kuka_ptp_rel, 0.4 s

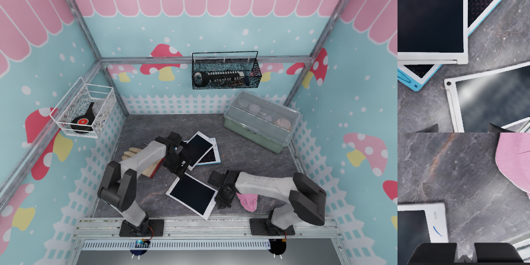R joints 60 88 50 -49 -3 92, 80 -61 31, -2 5 -100, -53 -85 -4, 0. L joints -25 95 67 -55 16 13, 235 155 72, 0 -30 -96, -62 -75 23, 72. Camera -121 38 886, 62 0 -79, -1 -100 0

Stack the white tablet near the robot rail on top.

L: PTP_REL {A1 -0.04, A2 0.19, A3 0.11, A4 -0.01, A5 0.08, A6 0.13}
L: GRIP(74.0)
